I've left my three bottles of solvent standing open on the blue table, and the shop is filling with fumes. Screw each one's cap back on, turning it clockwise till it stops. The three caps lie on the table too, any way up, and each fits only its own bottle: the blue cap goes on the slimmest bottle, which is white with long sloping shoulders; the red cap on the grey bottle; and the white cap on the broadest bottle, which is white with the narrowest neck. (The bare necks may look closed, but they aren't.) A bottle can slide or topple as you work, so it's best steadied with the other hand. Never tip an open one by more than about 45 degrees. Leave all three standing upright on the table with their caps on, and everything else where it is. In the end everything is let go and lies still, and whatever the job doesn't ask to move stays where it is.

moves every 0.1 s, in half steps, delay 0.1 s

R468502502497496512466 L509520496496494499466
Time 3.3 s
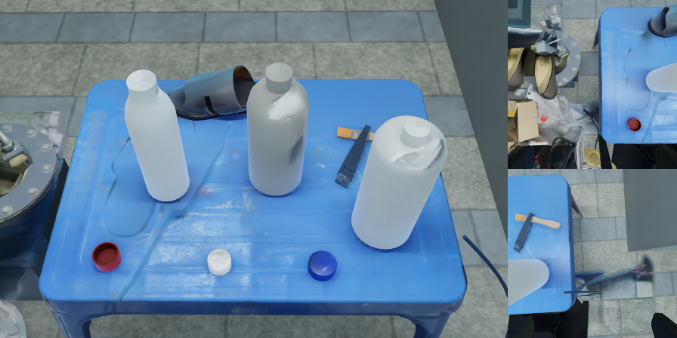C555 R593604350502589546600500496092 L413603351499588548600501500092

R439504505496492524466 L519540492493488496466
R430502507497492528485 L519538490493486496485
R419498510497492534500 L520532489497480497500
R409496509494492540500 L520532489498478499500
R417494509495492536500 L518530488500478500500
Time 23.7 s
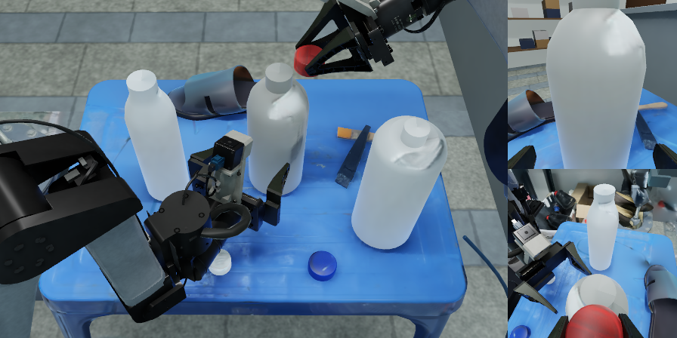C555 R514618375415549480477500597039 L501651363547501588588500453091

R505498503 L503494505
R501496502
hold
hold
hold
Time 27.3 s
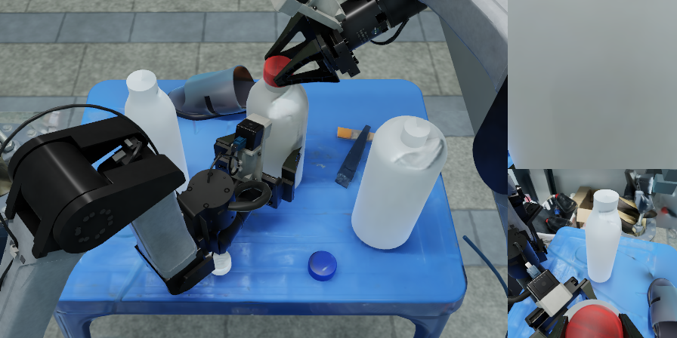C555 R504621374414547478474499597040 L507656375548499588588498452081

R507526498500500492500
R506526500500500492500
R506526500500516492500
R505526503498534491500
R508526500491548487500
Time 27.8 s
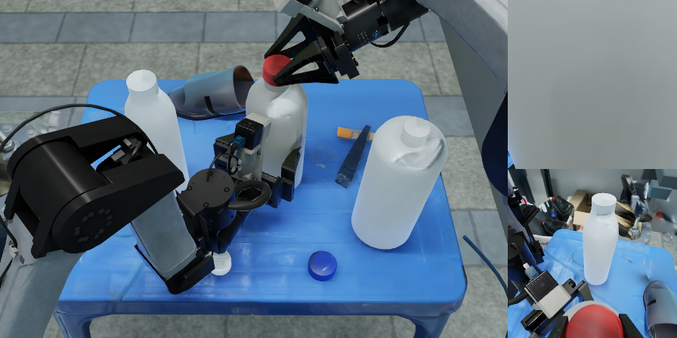C555 R503621375412544482477494597040 L507656376548499588588497452081

R510526501483556485500
R510526503481560485500
R508526502479562486500
R508526502478564488500
R510526503478566490500
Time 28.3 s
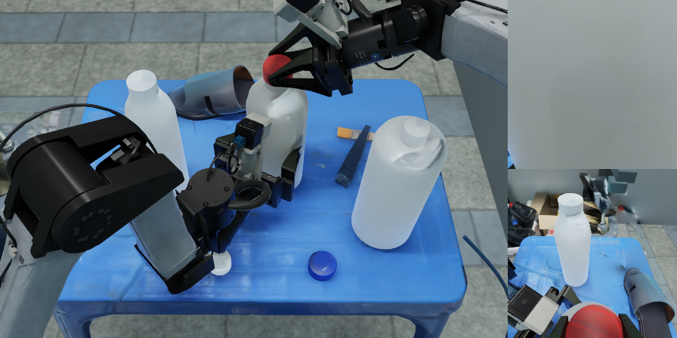C555 R503621375411544511508492599040 L507656376548500588588498452081

R510524503479566493500
R509524504481564493500
R509522504485564496500 L498502499
R509520504486562496500
R510518503488562497500
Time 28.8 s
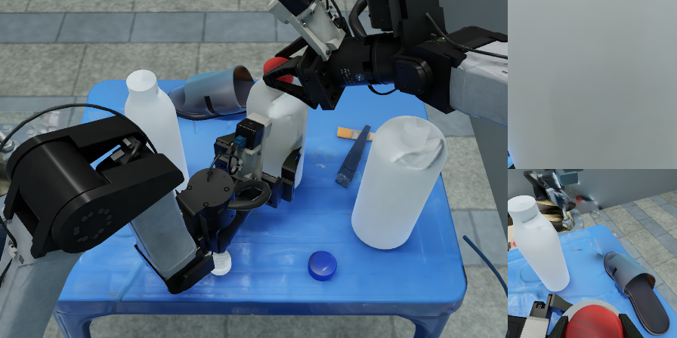C555 R504622377422547541545497589040 L508656375548500588588498452081

R510514503490562499500
R510512503492562500500
R512510501494562500500
R512510501493562502500
R512510501495560503500
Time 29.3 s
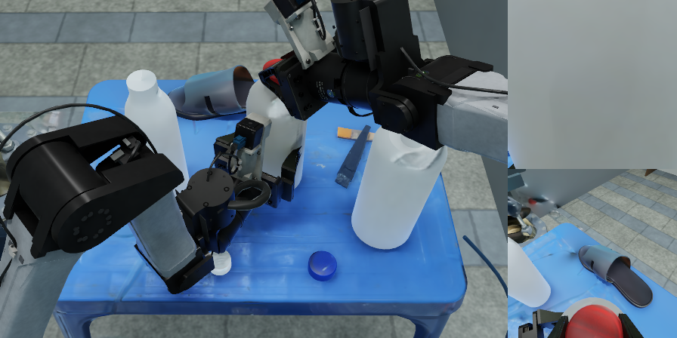C555 R505623378443549566575498566040 L507656376548500588588498452081

R513510499495560503500
R513510499495560503500
R510510501495558503500
R508508502495558503500 L496502501
R508508500497558503500
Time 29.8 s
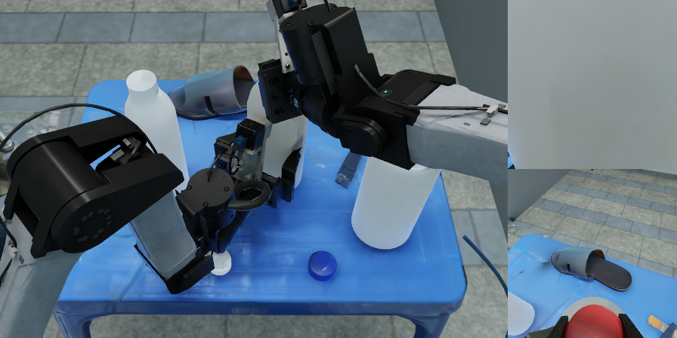C555 R506623378471549582594499534040 L508657375548500588588499452081

R508508500499558504500 L496502501
R508508500498558506500 L498502501
R508508500498558506500 L498502501
R506508500500558506500
R506508500502558507500
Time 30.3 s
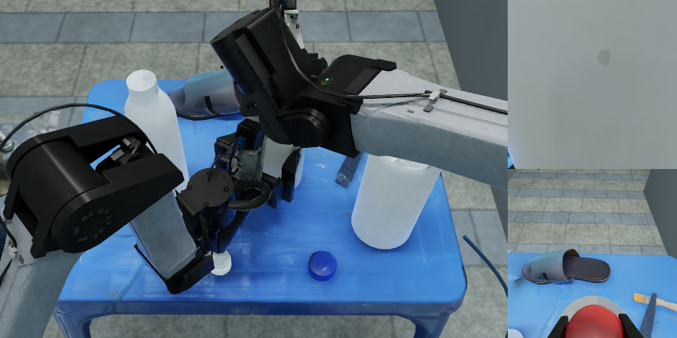C555 R507623378502551586600497499040 L508657375548500588588499452081

R504510499504558507500
R504510499506558510500
R502508499508558510500
R502510499510560511500
R500510500512542511500
